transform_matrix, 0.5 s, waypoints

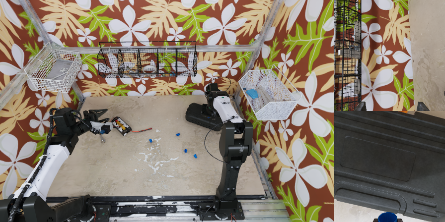R 472 -315 117, 31 -9 -95, -23 -97 1, 14. L 368 229 269, 76 -57 -31, -34 6 -94, 44. Camera -124 -64 874, 65 0 -76, -2 -100 -1
right matrix: 0.924 -0.227 0.309 0.472 -0.210 -0.974 -0.086 -0.315 0.321 0.014 -0.947 0.117; gripper: 0.014
left matrix: -0.552 -0.339 0.761 0.368 -0.820 0.057 -0.569 0.229 0.150 -0.939 -0.310 0.269; gripper: 0.044

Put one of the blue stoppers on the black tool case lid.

right matrix: 0.904 -0.156 0.398 0.485 -0.149 -0.988 -0.047 -0.373 0.401 -0.017 -0.916 0.130; gripper: 0.000
left matrix: -0.553 -0.341 0.760 0.368 -0.820 0.058 -0.570 0.228 0.150 -0.938 -0.311 0.269
